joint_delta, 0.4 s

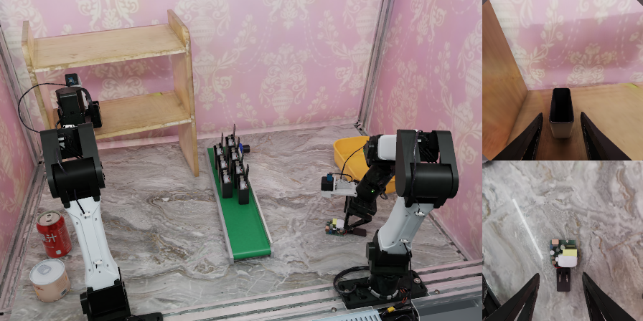R joints -14 74 40 -54 -20 -80, 202 -299 51, 12 31 -94, 91 -40 -2, 63. L joints 9 104 76 18 5 1, 560 374 258, 98 5 -19, 6 -100 0, 56. Camera -587 152 852, 80 -16 -58, -20 -98 0

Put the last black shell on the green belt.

R516526467575502523501 L500500500500500500501
